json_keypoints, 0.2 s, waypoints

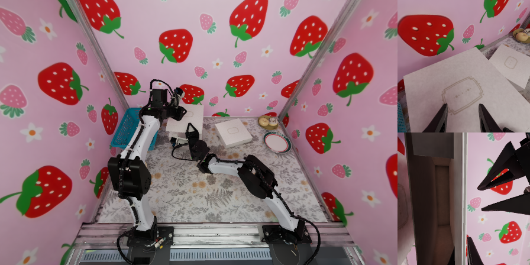R 470 132 227, 96 20 20, -20 0 98, 8. L 532 174 282, 69 -47 -55, -57 -83 -1, 39. Camera -51 89 798, 64 -1 -77, -1 -100 0
{"right": {"points": [354.4, 108.1, 203.0, 472.4, 131.8, 213.3, 466.7, 131.9, 240.6]}, "left": {"points": [449.0, 230.7, 348.0, 515.6, 149.9, 282.3, 548.9, 198.5, 282.6]}}

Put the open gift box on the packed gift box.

{"right": {"points": [353.4, 112.0, 200.3, 470.6, 137.3, 212.2, 466.2, 138.2, 233.6]}, "left": {"points": [448.9, 230.4, 348.1, 515.5, 149.7, 282.4, 548.7, 198.1, 282.8]}}
